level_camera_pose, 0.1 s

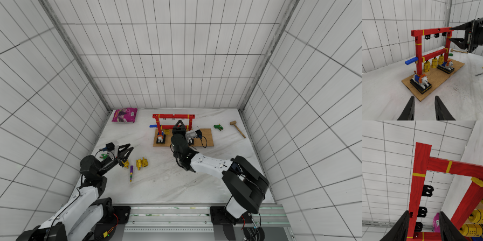R -8 564 442, 2 6 100, 16 99 -6, 40. L -274 607 324, 67 4 74, 74 -1 -67, 29. Camera 794, -1 77 64, 100 1 0
R498641361502506600516599494040 L432652331567504574574499433029

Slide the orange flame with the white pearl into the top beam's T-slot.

R506644362505516599539591484045
